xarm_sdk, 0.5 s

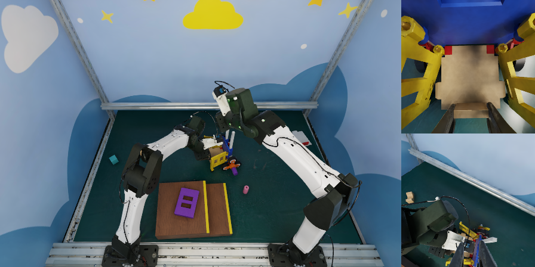R 414 -29 333, 73 36 -57, 50 -86 10, 20. L 417 11 57, 14 -48 -87, -96 -26 -1, 36. Camera -126 36 892, 63 1 -78, 0 -100 -1
right.set_servo_cartesian([414.3, -28.9, 332.6, 170.0, -54.4, 38.5])
right.set_gripper_position(184)
left.set_servo_cartesian([416.8, 11.1, 57.1, -179.5, -29.8, -75.0])
left.set_gripper_position(329)

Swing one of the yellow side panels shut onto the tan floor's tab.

right.set_servo_cartesian([374.7, -25.6, 302.1, 175.5, -66.0, 39.3])
right.set_gripper_position(191)
left.set_servo_cartesian([416.8, 11.1, 57.1, -179.6, -29.7, -75.0])
left.set_gripper_position(0)
